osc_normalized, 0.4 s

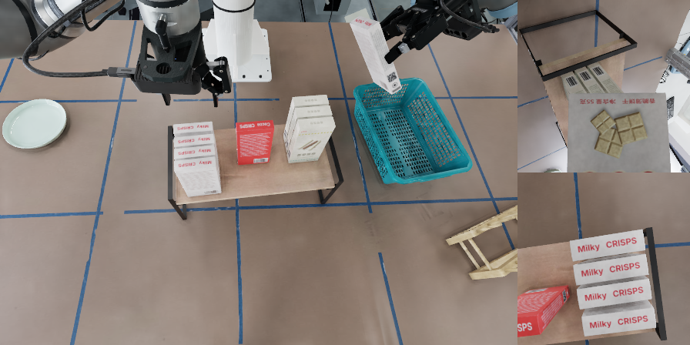R 497 -88 357, 0 0 -100, -8 -100 0, 87. L 410 288 391, 39 -71 -59, 87 6 50, 76. Camera 849 -7 798, -41 8 -91, 7 100 5

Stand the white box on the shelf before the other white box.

[-0.209, 0.278, 0.430, 0.001, 0.003, -0.741, -1.00, 0.091, -0.646, 0.015, -0.564, 0.255, 0.222, -0.73]
